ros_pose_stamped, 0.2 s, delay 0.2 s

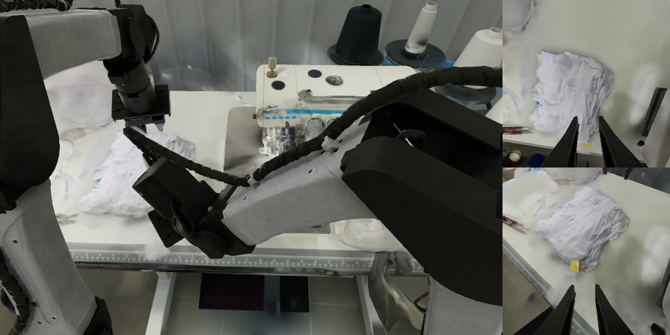R 255 165 69, 59 47 -66, 63 -78 1, 29. L 414 230 122, 28 6 -96, 20 -98 -1, 29. Camera -79 4 560, 66 3 -75, 4 -100 -1
right_pose: {position: {x: 0.2551, y: 0.1646, z: 0.0690}, orientation: {x: -0.858, y: -0.305, z: -0.391, w: 0.133}}
right_gripper: {position: 0.0287}
left_pose: {position: {x: 0.4137, y: 0.2298, z: 0.1221}, orientation: {x: -0.984, y: -0.101, z: -0.143, w: 0.018}}
left_gripper: {position: 0.0292}

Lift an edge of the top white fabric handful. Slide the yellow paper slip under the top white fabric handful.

finished: true
